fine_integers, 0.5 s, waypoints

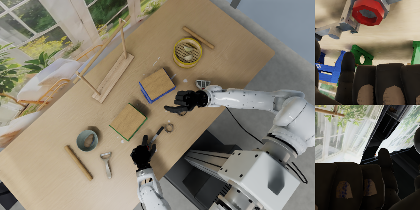R 351 -35 245, 31 85 -42, -40 -29 -87, 36, tips -11 -130 179, -4 -186 184, 3 -140 115, 13 -136 104, 23 -130 90. L 318 136 64, -7 -75 -65, 100 -2 -7, 33, tips -31 130 183, -29 184 186, -9 137 114, 2 136 103, 13 133 91. Camera 287 129 1130, 12 -16 -98, -75 -66 1
35075,-3535,24473,-19083,6256,-461,3639,-1101,-12959,17897,-370,-18626,18396,342,-13954,11453,1273,-13630,10372,2264,-13023,9044,31847,13597,6418,17265,17457,-8644,3274,-3052,12995,18347,-2872,18414,18559,-866,13682,11376,198,13570,10312,1286,13263,9061

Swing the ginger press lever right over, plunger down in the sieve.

35067,-3520,24483,-19084,6263,-464,3871,-1061,-12970,17891,-337,-18578,18381,342,-13954,11453,1276,-13630,10375,2262,-13023,9041,32379,3586,6643,17483,17716,-8628,3063,-2954,13084,18324,-2871,18413,18559,-865,13682,11377,198,13570,10312,1286,13263,9061
